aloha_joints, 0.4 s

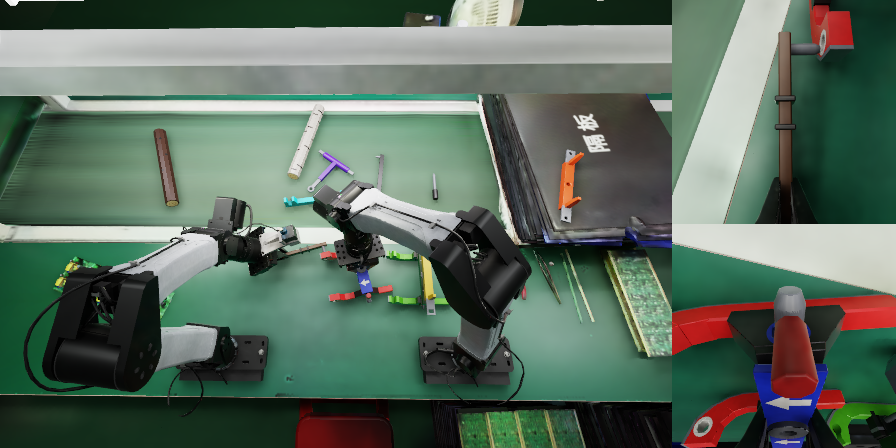R joints 47 112 77 -68 -6 33, 191 -43 49, -24 -10 -96, 22 -97 5, 26. L joints -6 85 31 -22 33 64, 228 151 25, 14 -57 -81, -97 -25 1, 8. Camera 3 5 773, 38 2 -92, 1 -100 -2
[-0.112, 1.477, 0.534, -0.380, 0.583, 1.121, 0.09, 0.815, 1.961, 1.341, -1.195, -0.106, 0.576, 0.27]

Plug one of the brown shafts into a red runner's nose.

[-0.072, 1.489, 0.504, -0.339, 0.645, 1.143, 0.00, 0.815, 1.961, 1.341, -1.195, -0.106, 0.576, 0.00]
